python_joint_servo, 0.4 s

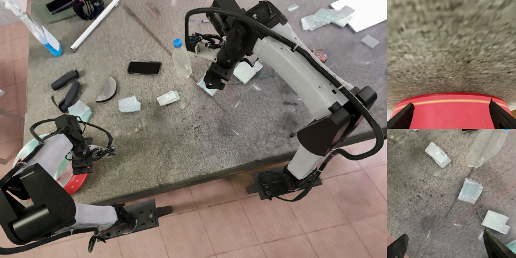R joints 23 103 111 -77 -9 -30, 358 -117 244, 26 29 -92, 81 -58 5, 91. L joints 14 97 53 -43 -21 106, 261 430 27, -2 37 -93, -100 1 3, 90. Camera -1 -12 776, 35 0 -94, -23 -97 -9
right.servo_j([0.401, 1.802, 1.930, -1.339, -0.158, -0.524])
right.gripper.move(0.091)
left.servo_j([0.250, 1.684, 0.919, -0.745, -0.363, 1.853])
left.gripper.move(0.090)

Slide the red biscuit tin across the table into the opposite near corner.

right.gripper.move(0.090)
left.servo_j([0.323, 1.680, 0.946, -0.726, -0.467, 1.895])
